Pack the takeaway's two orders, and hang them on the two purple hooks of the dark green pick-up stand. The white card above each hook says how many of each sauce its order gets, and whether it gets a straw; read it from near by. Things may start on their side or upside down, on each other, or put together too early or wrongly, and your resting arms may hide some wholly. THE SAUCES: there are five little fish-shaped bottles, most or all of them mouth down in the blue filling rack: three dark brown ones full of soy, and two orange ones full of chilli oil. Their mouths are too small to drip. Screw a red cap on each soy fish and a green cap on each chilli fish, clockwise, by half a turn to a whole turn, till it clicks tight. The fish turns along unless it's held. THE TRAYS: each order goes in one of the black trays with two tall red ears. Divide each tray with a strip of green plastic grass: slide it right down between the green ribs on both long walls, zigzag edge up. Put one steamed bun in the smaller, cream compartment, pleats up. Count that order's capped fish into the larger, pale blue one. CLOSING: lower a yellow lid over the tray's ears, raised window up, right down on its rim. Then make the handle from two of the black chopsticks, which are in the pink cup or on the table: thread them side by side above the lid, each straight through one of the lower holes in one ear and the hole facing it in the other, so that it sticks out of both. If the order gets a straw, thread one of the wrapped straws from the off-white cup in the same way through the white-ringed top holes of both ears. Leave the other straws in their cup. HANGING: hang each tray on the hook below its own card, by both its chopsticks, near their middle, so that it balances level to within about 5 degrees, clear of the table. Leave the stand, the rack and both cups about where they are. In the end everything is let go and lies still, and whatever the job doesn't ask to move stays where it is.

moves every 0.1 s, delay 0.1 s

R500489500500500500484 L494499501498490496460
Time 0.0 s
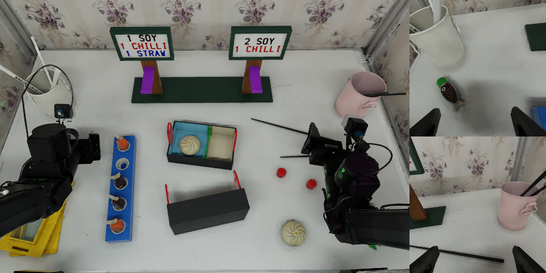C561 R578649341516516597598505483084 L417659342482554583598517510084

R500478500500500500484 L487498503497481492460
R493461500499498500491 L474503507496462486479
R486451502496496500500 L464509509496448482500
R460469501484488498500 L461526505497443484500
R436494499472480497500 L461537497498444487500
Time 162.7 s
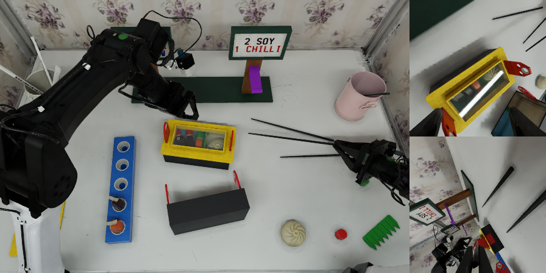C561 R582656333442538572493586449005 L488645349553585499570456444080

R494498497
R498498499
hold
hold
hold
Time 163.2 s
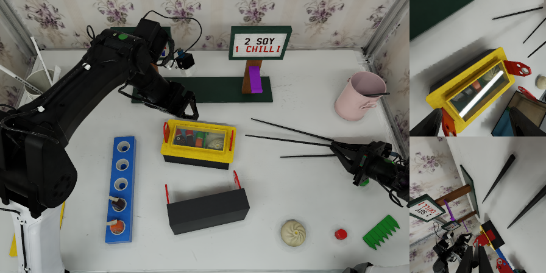C561 R580655332440536571493586450005 L488645349553585499570456444080

hold
hold
hold
hold
hold
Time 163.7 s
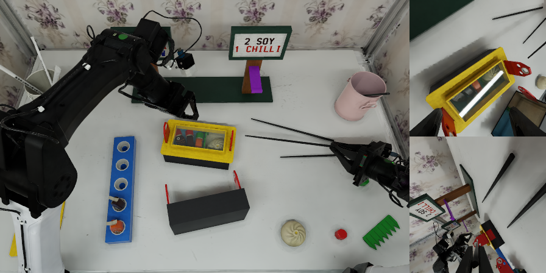C561 R580656332440536571493586449005 L488645349553585499570456444080

hold
R498499498500502500495
R495499496500503500495
R492500493500505500495
R492501494500506499495
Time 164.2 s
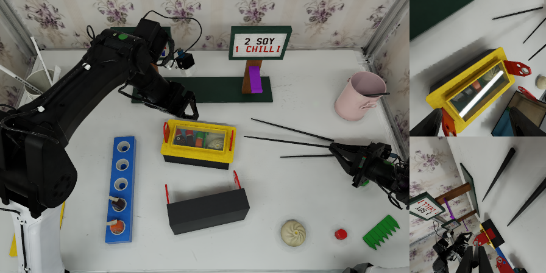C561 R578655330440536572492586450005 L488645349553585499570456444080

R494502497500507499495
R497501500500506499495
R498501504500505499495
R498501507500503499495
R499501507
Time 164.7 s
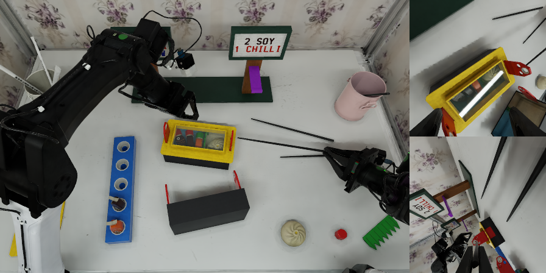C561 R575655329442536573491586450005 L488645349553585499570456444080

R500501507
R501502506499501499495
R502503506
R503503505
R503503505
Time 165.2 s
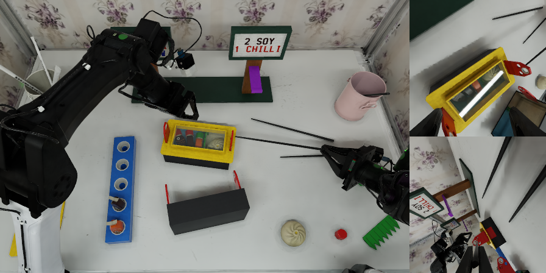C561 R574655329442536573491587451005 L488645349553585499570456444080

R503503505
R503503505
R503502504
R502501503
R501500502
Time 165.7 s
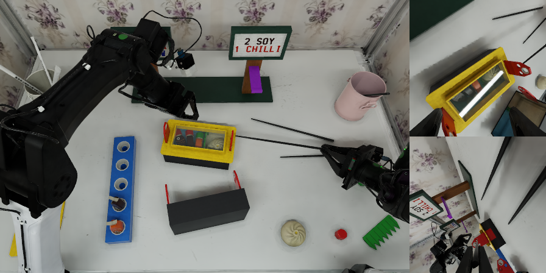C561 R574656330443537573492586450005 L488645349553585499570456444080

hold
hold
hold
hold
hold
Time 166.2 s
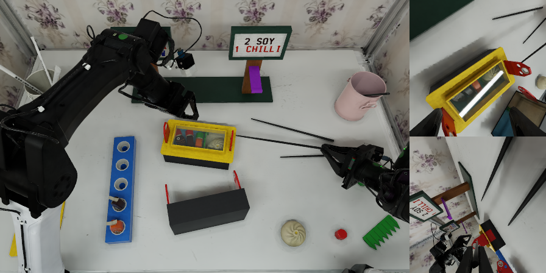C561 R574656331443537573492586450005 L488645349553585499570456444080

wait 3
R499499501
R499498502
R498498503501499500495
R499498503
R498499503
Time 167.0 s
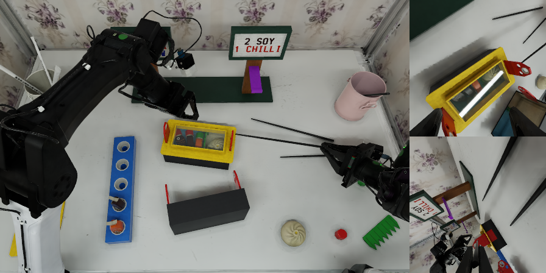C561 R574655331443537573492586450005 L488645349553585499570456444080

R498498504501498500495
R497498504
R497499504
R495499503500498500495
R496500504500498500495
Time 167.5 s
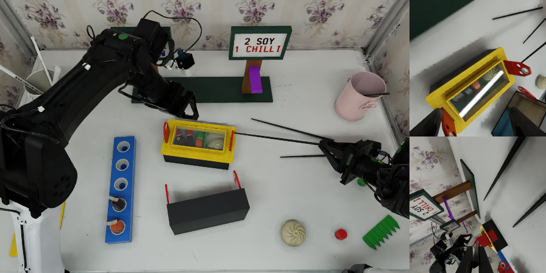C561 R573655333441536572493587451005 L488645349553585499570456444080

R496500505500497500495
R496501503
R496501502
R497500499
R497500499
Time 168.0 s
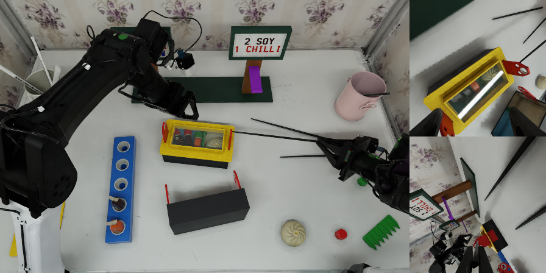C561 R572654335440536571494587451005 L488645349553585499570456444080

R498500499
R498500499
R498500499
R498500499
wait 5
R500501498
R501501498
R501502496
R502503495499501501495
R502504495
R502505494
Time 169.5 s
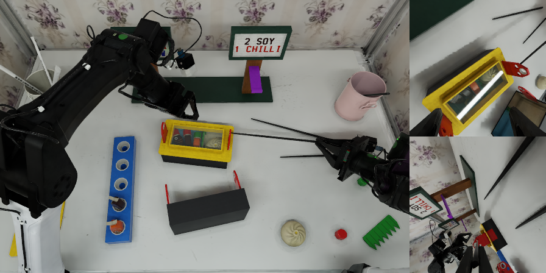C561 R571654335439536571495587451005 L488645349553585499570456444080

R500505496
R500503498498500501495
R499502500
R498502502499499500495
R497502503
R496502505499498500495
R497502504
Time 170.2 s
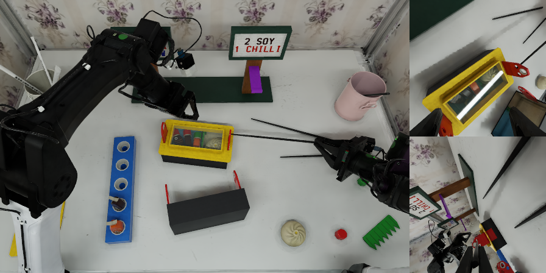C561 R570655335438537569495586450005 L488645349553585499570456444080

R498502504
R499502502
R500502502
R500502501
R501502501
R501502501
R501501501
R501501502
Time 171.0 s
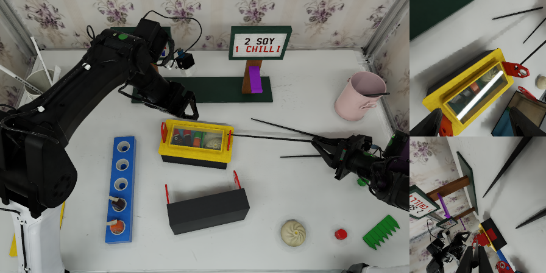C561 R569655335437537568495586449005 L488645349553585499570456444080

hold
hold
hold
hold
hold
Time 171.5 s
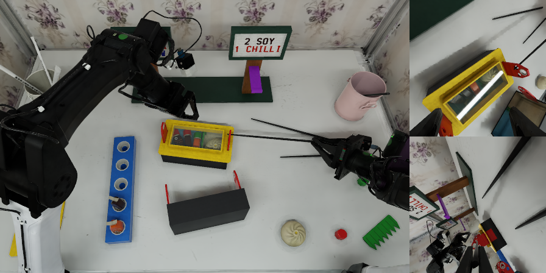C561 R569656336437537569495586449005 L488645349553585499570456444080

hold
R497498501
R493497500500502500495
R484496501501504501495
R477495500501506501495
R470496501501506501495
R467494505502505500495
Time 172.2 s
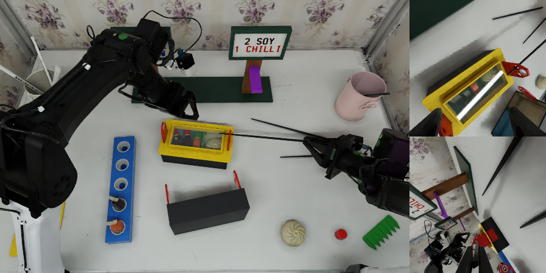C561 R561656336438538569495586448005 L488645349553585499570456444080

R466495507502505500495
R467496507501505501495
R468497506501506501495
R469499506500506501495
R480499505501505501495
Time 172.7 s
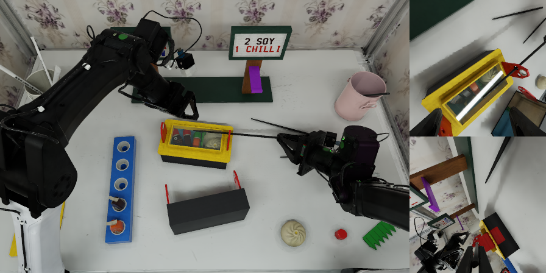C561 R544655338438538569496586449005 L488645349553585499570456444080

R484499505501505502495
R487499505501505501495
R487498504501503501495
R488498504
R491498504
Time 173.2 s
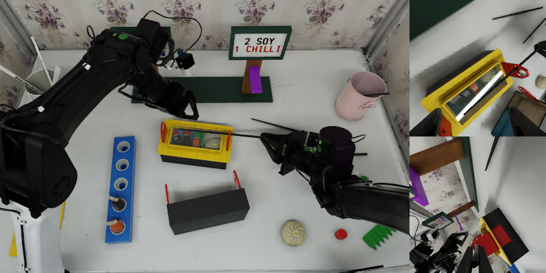C561 R536655339439538570494585448005 L488645349553585499570456444080

R491498504
R492498503
R493499504501501500495
R493499503
R495499503
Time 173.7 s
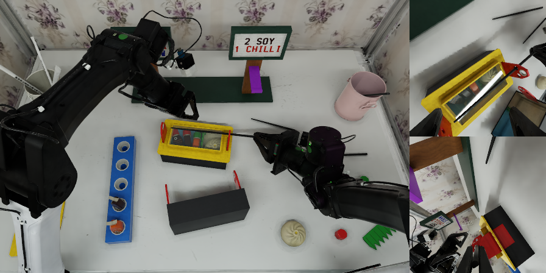C561 R532655339439537570494586449005 L488645349553585499570456444080

R496499502
R496499502
R498499502
R499499502
R501499502
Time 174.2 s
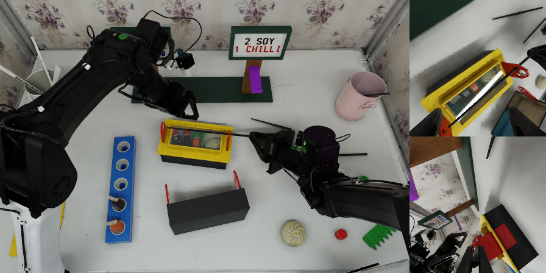C561 R530655340439537570494586449005 L488645349553585499570456444080

R501499502
R501499502
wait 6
R500500502500500501495
R499499502
R498499502501499500495
R497499501
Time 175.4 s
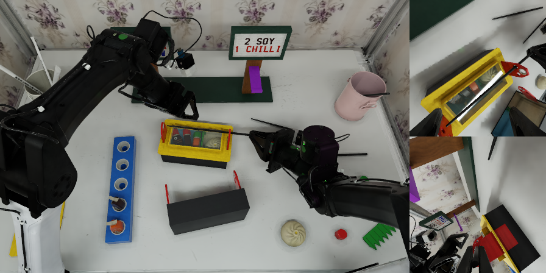C561 R530655340439537570493586449005 L488645349553585499570456444080

R496499502
R494499502500498500495
R493499500
R493499498500500500495
R494500496
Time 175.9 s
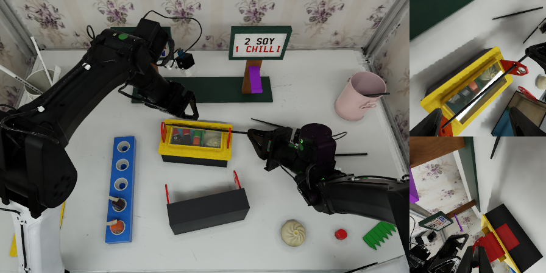C561 R529655341439537570494586450005 L488645349553585499570456444080

R495500496
R497500496
R497500496
R498500496
R498500496
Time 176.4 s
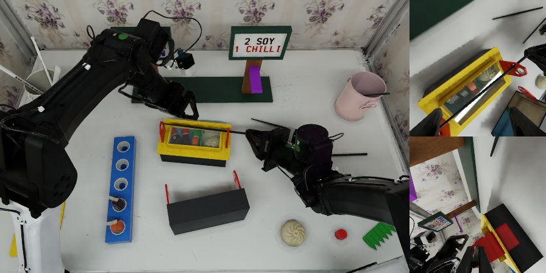C561 R528655341440537571493586450005 L488645349553585499570456444080

R498500496
R498500496
R498500496
R498500496
R498500496
R499500497
R499500497
R500500498
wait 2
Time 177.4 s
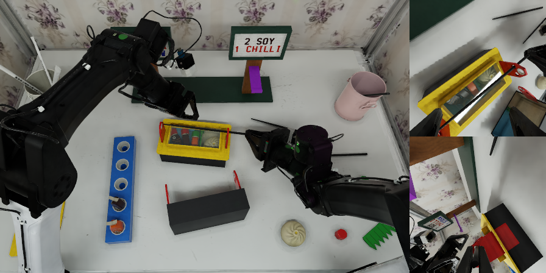C561 R528655341440537571493586450005 L488645349553585499570456444080

hold
hold
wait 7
R501500500
R502500499
R502500498
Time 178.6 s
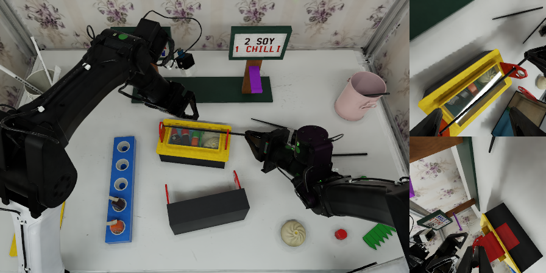C561 R527655340439537570494586449005 L488645349553585499570456444080

R502500498
R502500498
R501500499
R499500500
R497500502
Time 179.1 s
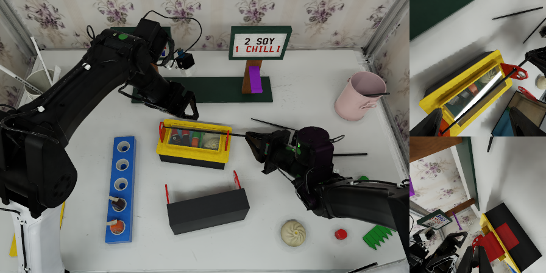C561 R528655339439537570494586449005 L488645349553585499570456444080

R495500503
R494500503500500500495
R494500503
R494500503
R495500504
R495500504
R496500504
R496500504
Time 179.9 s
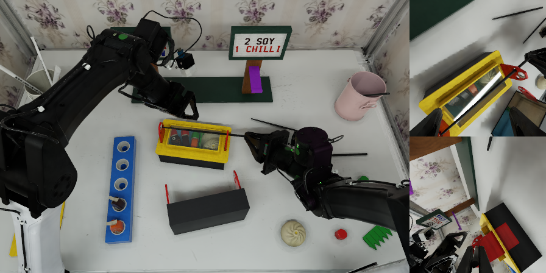C561 R527655339439537570494586449005 L488645349553585499570456444080

R497500503
R498500503
hold
hold
hold
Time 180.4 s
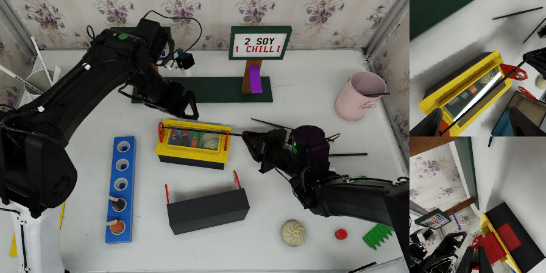C561 R525655340439537570494586449005 L488645349553585499570456444080

hold
R499500501
R497499501
R492499501
R489499502
R490499502
R491499502
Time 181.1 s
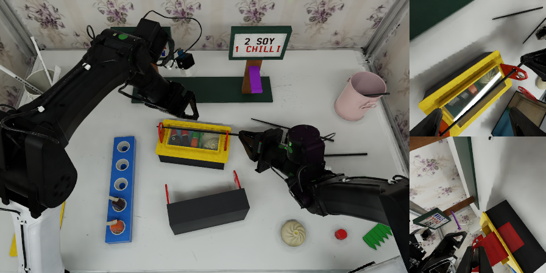C561 R522655340438537569494586449005 L488645349553585499570456444080

R493499501
R492499501
R492499502501500501495
R493499502
R494499502
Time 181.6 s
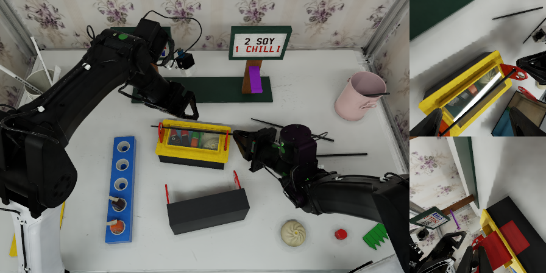C561 R519656341438537569494585448005 L488645349553585499570456444080

R494498501
R495498501
R497499501
hold
hold
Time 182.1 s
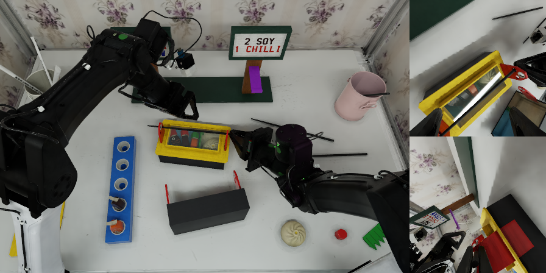C561 R517656341438537569494586449005 L488645349553585499570456444080

hold
hold
hold
R500499500501500500514
R500499500501500500512
R500499500500500500509
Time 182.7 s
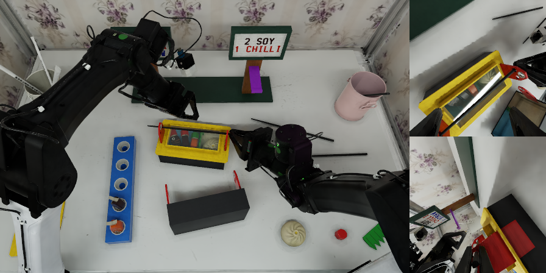C561 R517655341438536570493586450016 L488645349553585499570456444080

hold
hold
hold
R506499494 L495491501500501502500
R511496489 L489482503500501503500
R527491483503502495500 L486478504500502503500
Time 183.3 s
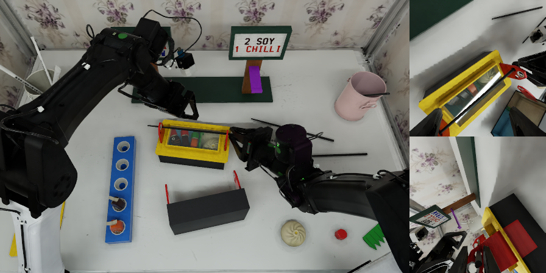C561 R518654340438535570493586450016 L488640350553585501570457443080

R541488478507503491500 L483483503499502504500
R562488486517508478500 L485497499496501505500
R575491497524512466500 L489507496495501505500
R584494505527515454500 L493511495495501504500
R589496508527517447500 L494509497497500503500
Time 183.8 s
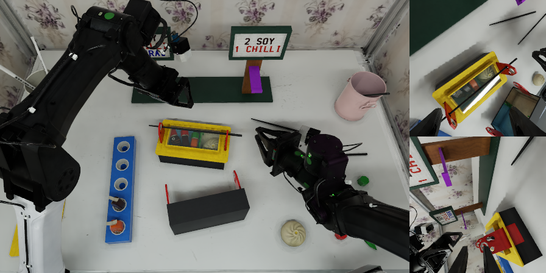C561 R539646337455530584510595471016 L485635350551586500570458442080

R590496508522518442500 L496508500
R591496507518519439500 L496507501
R590494507512520436500 L497507500
R591494505508521435500 L497506500
R587492505502521437500 L498504500
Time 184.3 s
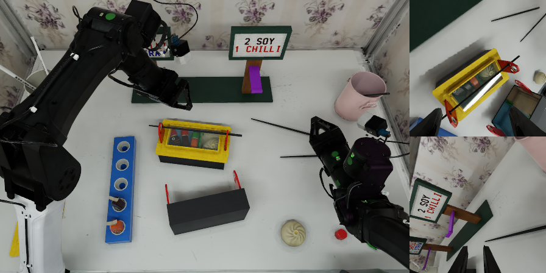C561 R573642342499525597566573482016 L485636350550587499571459442080

R584487506499521439500 L498503500
R565487506497516451500 L499503499
R549485505497512462500 L500502499
R528487502499507476500
R516490500500504485500
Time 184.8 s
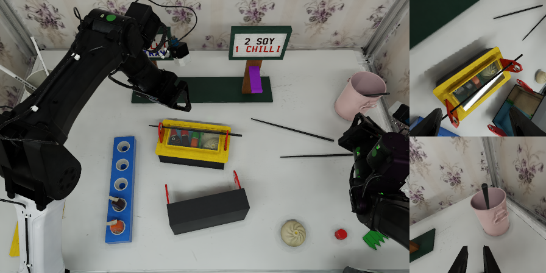C561 R596640344530521593590527465016 L484638350549587498571459443080

R509494499501502492500
R507495499501502495500
R507496499501502497500
R506497499
R505498499
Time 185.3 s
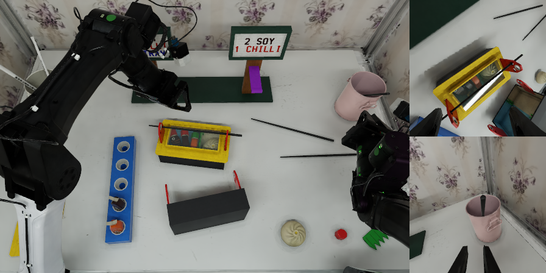C561 R598639344533518593591521464016 L484638350549587498571459443080

R503498500
hold
hold
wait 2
R504497504500501499507
R507493509500502498507
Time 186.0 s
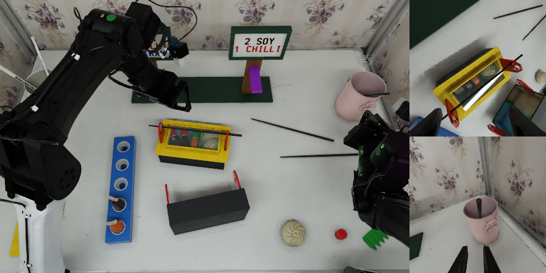C561 R599638344534518592591520463019 L484638350549587498571459443080

R511487516500502497505
R513485520500502497500
R513487520
R511491519497500499500
R507496514496499500500
